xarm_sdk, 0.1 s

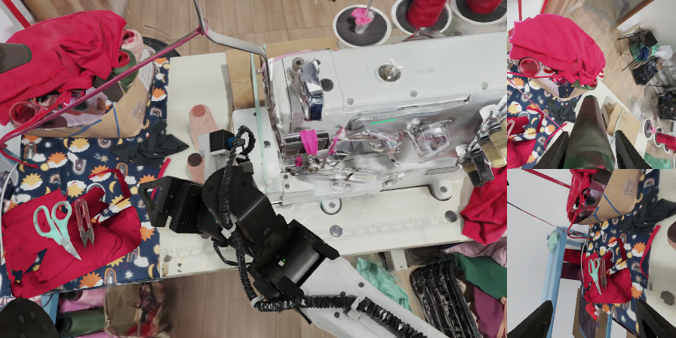R 293 179 180, 43 81 -39, 19 -50 -84, 80. L 394 388 374, 75 2 -66, 54 -60 59, 44. Camera 133 36 649, 40 2 -92, 2 -100 -1
right.set_servo_cartesian([293.0, 178.7, 180.1, -114.8, -21.8, -18.3])
right.set_gripper_position(720)
left.set_servo_cartesian([394.1, 387.5, 374.2, 138.3, -27.1, 64.3])
left.set_gripper_position(399)

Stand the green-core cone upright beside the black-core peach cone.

right.set_servo_cartesian([283.0, 179.8, 195.4, -105.6, -15.7, -17.1])
right.set_gripper_position(726)
left.set_servo_cartesian([363.7, 379.2, 376.4, 131.3, -18.2, 64.4])
left.set_gripper_position(0)
